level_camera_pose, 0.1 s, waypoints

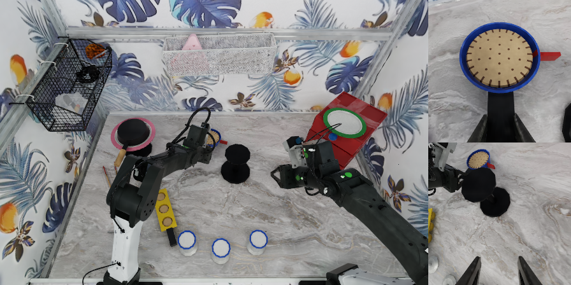R 211 688 424, -41 73 54, 91 29 30, 42. L -39 828 615, 20 75 63, 95 1 -31, 28. Camera 874, 0 78 62, 100 -1 0
R553672356459573554591529530042 L490707404520575563595501469028

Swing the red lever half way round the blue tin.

R547671357456574552590541517025 L495690404531570564590500456000
